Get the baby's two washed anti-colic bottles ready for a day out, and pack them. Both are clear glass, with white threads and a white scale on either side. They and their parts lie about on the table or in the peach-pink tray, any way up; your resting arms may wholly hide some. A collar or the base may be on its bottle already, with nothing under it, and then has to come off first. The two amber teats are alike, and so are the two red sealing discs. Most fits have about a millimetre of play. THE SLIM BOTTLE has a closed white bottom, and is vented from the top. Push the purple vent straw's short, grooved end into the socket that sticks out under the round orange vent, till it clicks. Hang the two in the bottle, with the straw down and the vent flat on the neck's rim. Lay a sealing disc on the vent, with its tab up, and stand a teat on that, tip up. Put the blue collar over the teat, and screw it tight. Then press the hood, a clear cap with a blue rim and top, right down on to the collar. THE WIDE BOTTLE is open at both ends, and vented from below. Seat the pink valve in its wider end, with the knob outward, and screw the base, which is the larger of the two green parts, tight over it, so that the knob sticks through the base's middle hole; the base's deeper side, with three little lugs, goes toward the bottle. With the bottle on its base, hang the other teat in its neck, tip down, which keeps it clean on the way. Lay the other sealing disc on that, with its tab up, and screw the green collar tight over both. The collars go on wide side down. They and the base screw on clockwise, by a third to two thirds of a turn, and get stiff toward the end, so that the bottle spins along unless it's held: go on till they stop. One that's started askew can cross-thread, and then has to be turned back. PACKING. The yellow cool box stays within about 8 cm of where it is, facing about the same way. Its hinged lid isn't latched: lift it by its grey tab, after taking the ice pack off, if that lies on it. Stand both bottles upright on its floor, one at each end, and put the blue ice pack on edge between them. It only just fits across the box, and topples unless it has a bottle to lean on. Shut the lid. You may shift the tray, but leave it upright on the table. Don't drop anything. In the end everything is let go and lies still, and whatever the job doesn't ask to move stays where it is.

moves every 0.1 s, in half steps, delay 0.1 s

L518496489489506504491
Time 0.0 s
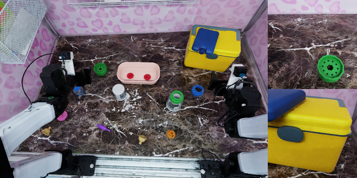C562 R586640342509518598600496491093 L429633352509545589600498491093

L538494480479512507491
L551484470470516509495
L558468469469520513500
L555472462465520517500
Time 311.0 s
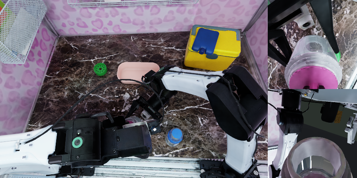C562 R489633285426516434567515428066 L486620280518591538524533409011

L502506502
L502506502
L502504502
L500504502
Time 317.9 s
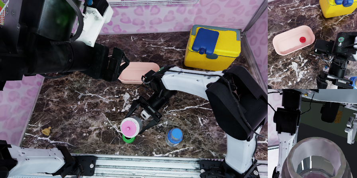C562 R489633285426515434567515428066 L481570315545574551583488445091

L517544557503528531500
L515542557504526527500
L512554563501528531500
L508560564499530532500
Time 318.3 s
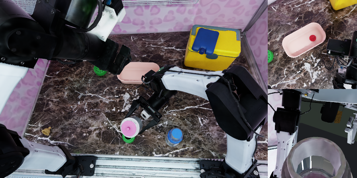C562 R489633285426515434567515428066 L481576324537579548579501439091

L506556562499528528500
L504558565496530528500
L502562565496532528500
L500560565494532527500
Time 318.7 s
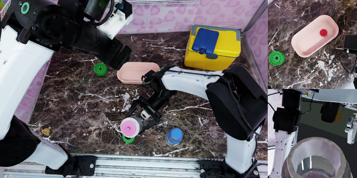C562 R489633285426515434567515428066 L480584334528585544572512432091

L496568562492532527500
L492570560490534525500
L488572559490534525500
L482574560488534522500
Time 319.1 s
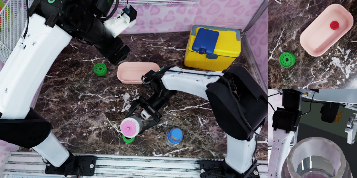C562 R489633285426515434567515428066 L477593344519590539562520424091

L483576558487534520500
L481578558485534520500
L490560539488528512500
L488560537486528512500
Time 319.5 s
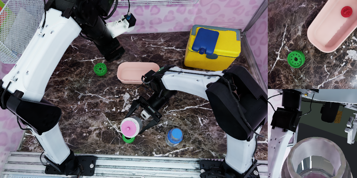C562 R489633285426515434567515428066 L472603353511594532550522417091

L482564536486530512500
L474578546482532513500
L480572535482526509500
L480572533483528507500
